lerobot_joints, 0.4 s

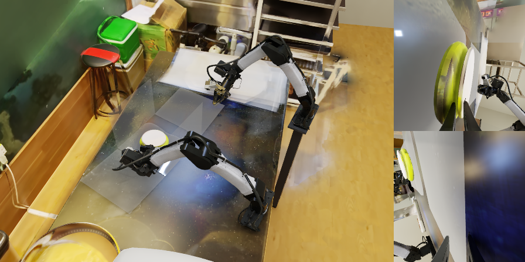R joints 3 131 83 -25 -53 20, 446 -151 20, 14 81 -57, -9 -57 -82, 20. L joints 15 142 102 -22 66 -27, 543 294 57, 42 -83 -37, 11 -35 93, 8. Camera -124 1014 1245, 34 -57 -75, -86 -51 0
{"right_j1.pos": 2.7, "right_j2.pos": 131.2, "right_j3.pos": 82.7, "right_j4.pos": -24.8, "right_j5.pos": -52.6, "right_j6.pos": 20.5, "right_grip.pos": 22, "left_j1.pos": 14.8, "left_j2.pos": 141.8, "left_j3.pos": 101.6, "left_j4.pos": -21.8, "left_j5.pos": 65.7, "left_j6.pos": -27.3, "left_grip.pos": 9}

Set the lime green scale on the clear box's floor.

{"right_j1.pos": 2.7, "right_j2.pos": 131.2, "right_j3.pos": 82.7, "right_j4.pos": -24.8, "right_j5.pos": -52.6, "right_j6.pos": 20.5, "right_grip.pos": 22, "left_j1.pos": 14.5, "left_j2.pos": 144.1, "left_j3.pos": 100.3, "left_j4.pos": -21.6, "left_j5.pos": 67.1, "left_j6.pos": -27.4, "left_grip.pos": 0}
